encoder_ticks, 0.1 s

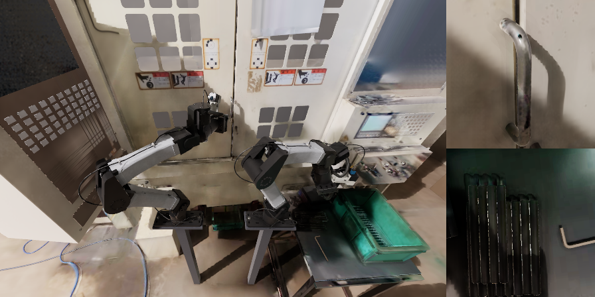R joints -67 61 45 -52 12 27, 60 -424 264, -5 -41 -91, -99 10 0, 51. L joints -48 48 53 -11 -26 -3, 263 18 512, 92 -37 -11, -37 -93 0, 62. Camera -408 -1 869, 78 1 -62, 1 -100 0
1286,2746,2565,1451,2182,2350,51,1503,2599,2646,1923,1754,2018,62

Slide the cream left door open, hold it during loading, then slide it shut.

1298,2746,2531,1491,2234,2406,50,1494,2659,2648,1984,1701,2012,62
